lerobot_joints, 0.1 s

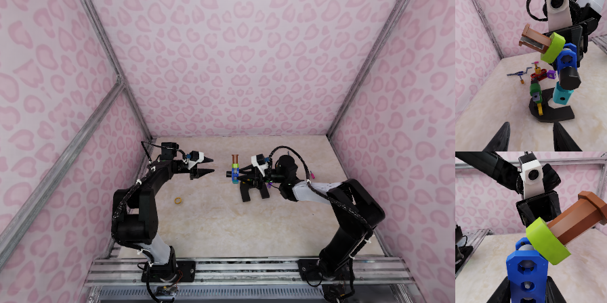R joints 28 99 47 51 -58 1, 307 19 219, 7 100 -2, 100 -7 -5, 32. L joints 1 94 63 -19 77 64, 353 142 221, 15 -97 -17, -96 -10 -25, 43. Camera -133 67 872, 66 0 -75, -1 -100 -1
{"right_j1.pos": 27.7, "right_j2.pos": 99.2, "right_j3.pos": 47.1, "right_j4.pos": 50.7, "right_j5.pos": -58.4, "right_j6.pos": 1.2, "right_grip.pos": 35, "left_j1.pos": 0.6, "left_j2.pos": 93.9, "left_j3.pos": 62.7, "left_j4.pos": -19.1, "left_j5.pos": 77.2, "left_j6.pos": 64.2, "left_grip.pos": 47}

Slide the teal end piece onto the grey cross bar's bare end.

{"right_j1.pos": 28.2, "right_j2.pos": 101.6, "right_j3.pos": 47.9, "right_j4.pos": 55.2, "right_j5.pos": -53.8, "right_j6.pos": -9.9, "right_grip.pos": 0, "left_j1.pos": 1.3, "left_j2.pos": 99.8, "left_j3.pos": 73.2, "left_j4.pos": -32.1, "left_j5.pos": 79.7, "left_j6.pos": 56.8, "left_grip.pos": 48}
